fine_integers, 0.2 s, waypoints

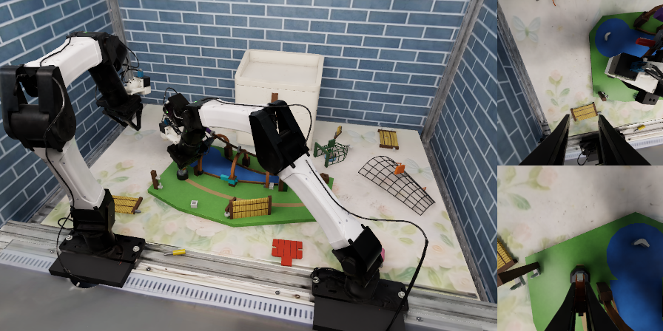R 297 202 67, 21 38 -90, 86 -51 -1, 12. L 272 326 209, 24 -7 -97, -27 -96 1, 41. Camera -467 -153 704, 77 15 -62, 20 -98 0
29743,20249,6687,-24798,-14152,-5527,1192,27155,32632,20927,30491,-4172,3845,4066

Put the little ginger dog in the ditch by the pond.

29945,20754,6751,-24877,-13786,-5923,918,27161,32631,20930,30491,-4178,3867,4154
